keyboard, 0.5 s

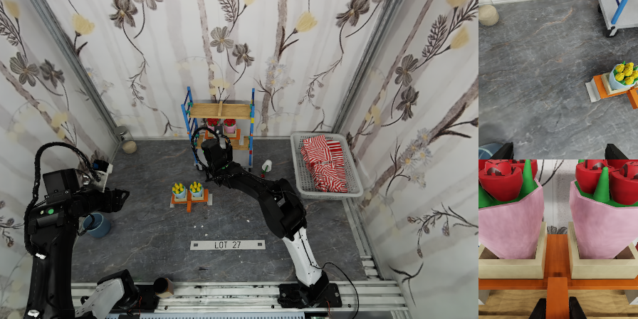R -75 692 658, 4 29 96, 100 -1 -4, 14. L -407 640 382, 13 71 69, 99 -1 -17, 70. Camera 891, 0 77 63, 100 0 0

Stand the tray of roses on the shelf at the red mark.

R> f7 w1 x14
